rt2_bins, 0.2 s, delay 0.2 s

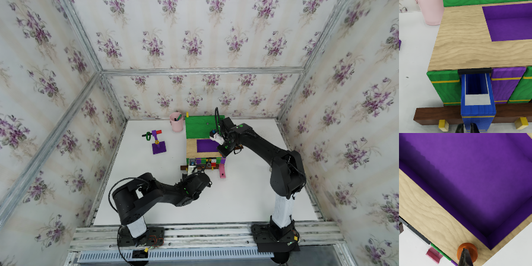R 372 -90 125, 19 20 -96, 70 -72 -1, 0. L 305 75 72, 91 3 -41, 2 -100 -3, 8. Camera -118 48 884, 64 -2 -77, -2 -100 0

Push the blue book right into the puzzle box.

0 128 128 128 128 128 128 255 130 128 128 128 128 128 232
